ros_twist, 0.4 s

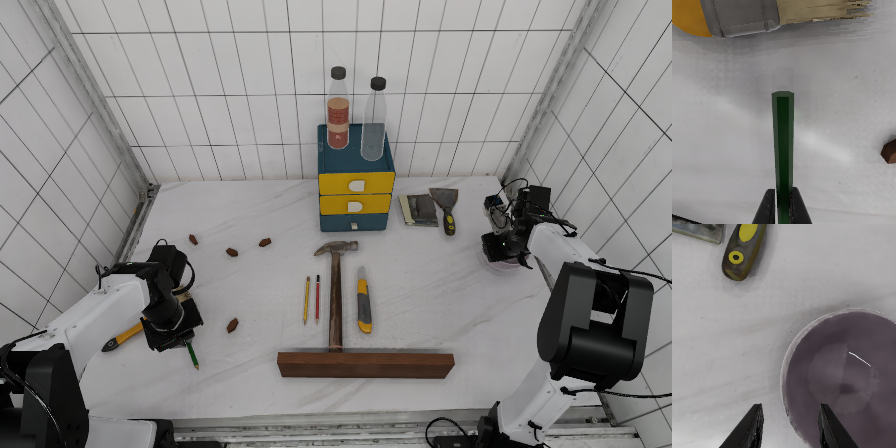R 422 -412 90, 49 -5 -87, 15 -98 14, 36. L 217 301 56, -1 0 -100, 52 -86 0, 7. Camera -93 -14 805, 64 -1 -77, -2 -100 0

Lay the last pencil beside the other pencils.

right_twist: {linear: {x: 0.000, y: 0.000, z: 0.000}, angular: {x: 0.00, y: 0.00, z: 0.00}}
right_gripper: {position: 0.036}
left_twist: {linear: {x: 0.000, y: 0.000, z: 0.000}, angular: {x: 0.00, y: 0.00, z: 0.00}}
left_gripper: {position: 0.000}
